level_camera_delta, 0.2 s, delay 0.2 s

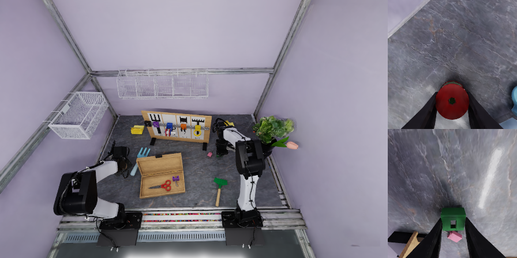R 164 861 499, -3 100 4, 1 4 -100, 38. L -449 869 403, -35 87 35, 70 0 71, 47. Camera 886, -1 77 63, 100 1 0

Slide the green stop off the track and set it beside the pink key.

R502506491496501498497 L500500500500500500493
